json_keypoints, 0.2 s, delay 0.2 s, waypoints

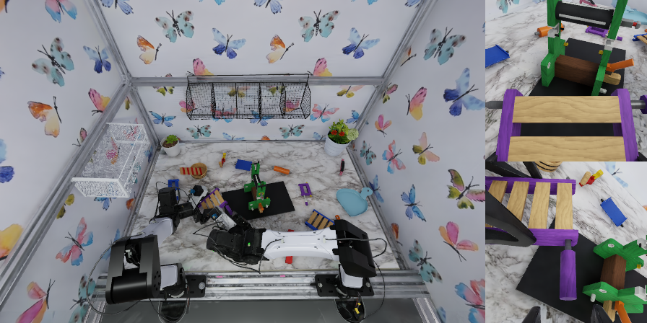R 201 108 156, 82 20 -53, 48 -74 47, 36. L 282 191 119, 45 -84 -32, -87 -49 8, 83. Camera -117 68 881, 63 0 -78, -1 -100 0
{"right": {"points": [101.8, 83.9, 219.7, 187.1, 128.3, 142.7, 214.1, 86.7, 169.0]}, "left": {"points": [228.6, 291.3, 157.4, 237.9, 165.5, 123.8, 326.8, 216.4, 115.1]}}

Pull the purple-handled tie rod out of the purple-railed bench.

{"right": {"points": [104.8, 83.8, 221.6, 189.8, 132.4, 146.7, 217.2, 89.3, 171.2]}, "left": {"points": [228.4, 291.5, 156.3, 255.4, 175.8, 121.1, 309.2, 206.6, 116.1]}}
